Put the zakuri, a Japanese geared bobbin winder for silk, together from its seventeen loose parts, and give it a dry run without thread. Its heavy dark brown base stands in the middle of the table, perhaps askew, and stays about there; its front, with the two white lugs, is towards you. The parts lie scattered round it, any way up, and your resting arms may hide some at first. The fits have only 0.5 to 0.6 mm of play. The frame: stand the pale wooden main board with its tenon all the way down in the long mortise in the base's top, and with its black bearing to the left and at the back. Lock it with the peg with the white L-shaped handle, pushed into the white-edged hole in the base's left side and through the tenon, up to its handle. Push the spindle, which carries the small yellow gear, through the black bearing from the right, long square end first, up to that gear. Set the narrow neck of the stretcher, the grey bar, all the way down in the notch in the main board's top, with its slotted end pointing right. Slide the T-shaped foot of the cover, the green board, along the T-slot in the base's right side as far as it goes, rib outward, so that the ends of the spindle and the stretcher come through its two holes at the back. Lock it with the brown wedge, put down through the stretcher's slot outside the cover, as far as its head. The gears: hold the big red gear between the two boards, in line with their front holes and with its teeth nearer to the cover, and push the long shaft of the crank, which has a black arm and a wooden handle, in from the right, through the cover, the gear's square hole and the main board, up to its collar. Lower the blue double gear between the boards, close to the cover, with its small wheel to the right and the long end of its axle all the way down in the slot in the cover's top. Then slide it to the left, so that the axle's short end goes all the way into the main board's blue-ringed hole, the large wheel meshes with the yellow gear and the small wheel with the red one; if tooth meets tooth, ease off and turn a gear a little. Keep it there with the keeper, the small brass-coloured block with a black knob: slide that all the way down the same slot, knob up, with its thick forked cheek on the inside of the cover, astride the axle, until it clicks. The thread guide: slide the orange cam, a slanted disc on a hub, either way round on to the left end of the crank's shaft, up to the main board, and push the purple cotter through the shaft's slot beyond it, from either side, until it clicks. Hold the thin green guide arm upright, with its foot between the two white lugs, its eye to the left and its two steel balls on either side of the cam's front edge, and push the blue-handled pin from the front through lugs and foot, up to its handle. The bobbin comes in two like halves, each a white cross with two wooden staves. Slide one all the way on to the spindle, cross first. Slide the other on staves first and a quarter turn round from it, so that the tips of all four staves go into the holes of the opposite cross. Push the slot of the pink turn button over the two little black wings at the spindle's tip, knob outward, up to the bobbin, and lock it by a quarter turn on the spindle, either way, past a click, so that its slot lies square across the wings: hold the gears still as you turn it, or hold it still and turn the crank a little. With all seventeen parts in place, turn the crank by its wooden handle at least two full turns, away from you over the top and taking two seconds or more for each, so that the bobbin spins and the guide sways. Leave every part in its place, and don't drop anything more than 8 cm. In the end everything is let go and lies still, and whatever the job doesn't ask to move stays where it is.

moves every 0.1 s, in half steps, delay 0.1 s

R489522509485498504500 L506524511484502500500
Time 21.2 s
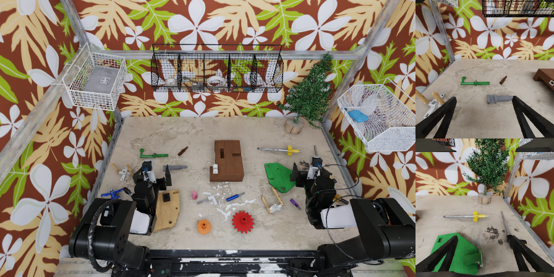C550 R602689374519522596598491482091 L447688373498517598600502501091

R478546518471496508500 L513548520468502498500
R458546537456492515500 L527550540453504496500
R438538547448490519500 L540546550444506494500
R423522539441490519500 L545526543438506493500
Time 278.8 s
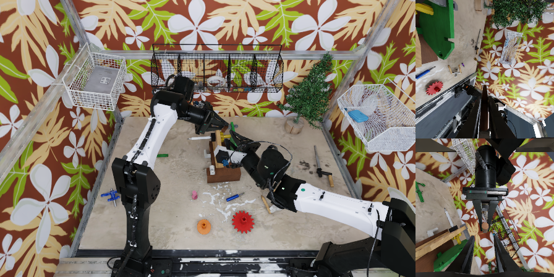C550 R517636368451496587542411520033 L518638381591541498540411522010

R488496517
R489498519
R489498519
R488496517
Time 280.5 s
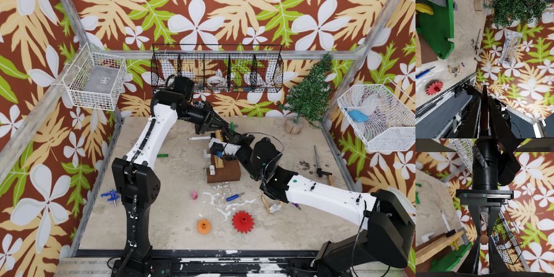C550 R514635374451497587542412521013 L518638381591541498540411522010

R500500500500500500488
R500500500500500500488
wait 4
L500500500500500500514
L500500500500500500510
L500500500500500500508
hold
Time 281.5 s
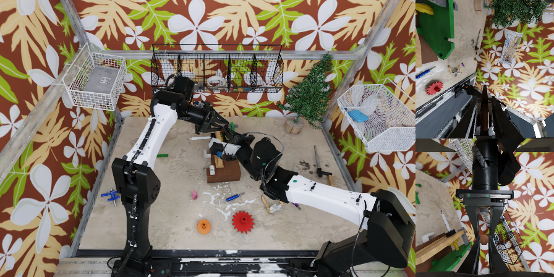C550 R514635374451497587542412521013 L518638381591541498540411522020

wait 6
L479492496498500501500
L459484494497502503500
L440474505506504501500
L433476513513506500500
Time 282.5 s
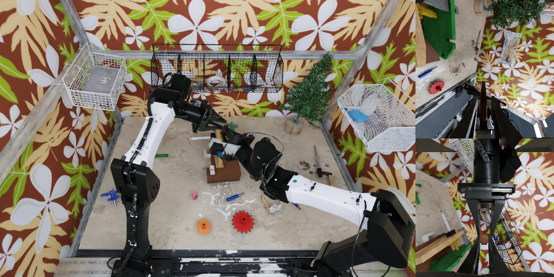C550 R514635374451497587542412521013 L514636382591542500541411520020

L451516542546520499500
L473552568577532500500
R498508520485504510490 L487580590602540503500
R496518539468510518490 L494588605621544503500
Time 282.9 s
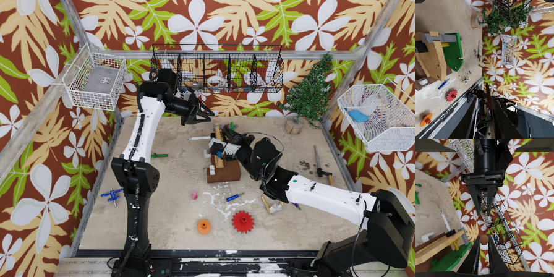C550 R514635374451497587542412521013 L505637390590543505543410495020

R499526575444522535490 L493580606626542504500
R505536599424532549490 L492570602627540505500
R522546613414546562490 L494552579603532504500
R535562613409556568490 L496540559581524504500
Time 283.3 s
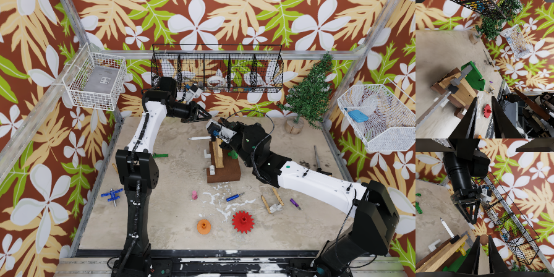C550 R511634387458509590560428535013 L503651404590542510540428443020

R554580603410564573490 L500522536551516503500
R568590591411572574490 L503512520530510499500
R580594577423574570490 L504508512516506497500
R587590566435574565490 L503510507509504498500
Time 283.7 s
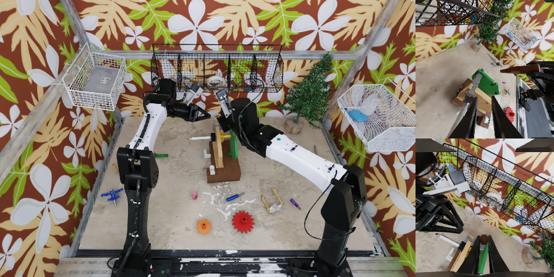C550 R516638406477533592590471533013 L503654410590540514536446424020

R573592539453554543490 L503512503
R555586520469536525490 L503510503
R535568502482520509490 L503508500
R523554500488512502490
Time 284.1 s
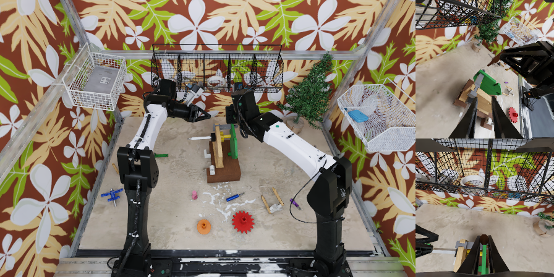C550 R527647414491548587599499511013 L503655410591540514535449422020

R513540497492506499490
R510526497496504498490
R507522497
R505520496
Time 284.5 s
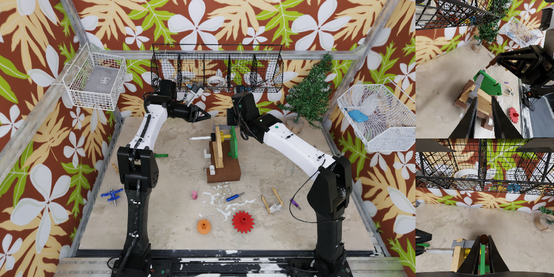C550 R528651414492551586600500509013 L503655410591539514535449421020

R505514496
R505512496
R506510498
R506500498
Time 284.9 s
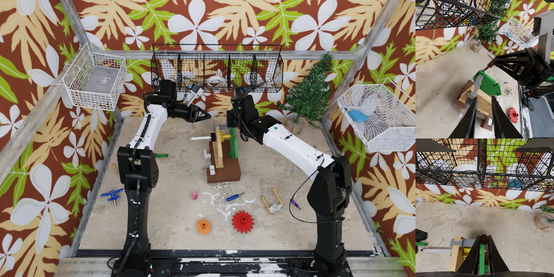C550 R528654414493552585600499509013 L503655410591539514534448421020

R504494499
R504494499
R504494499
R502494499
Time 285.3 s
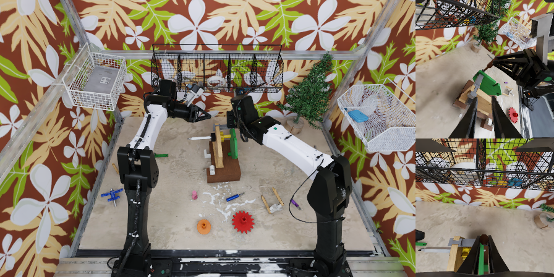C550 R528654414493552585600499508013 L503655410591539514534448421020

R502492499
R502492499
R502492499
R500492497
R499492498
R502494499
R502494499
R502494499
R500494500
R500496500
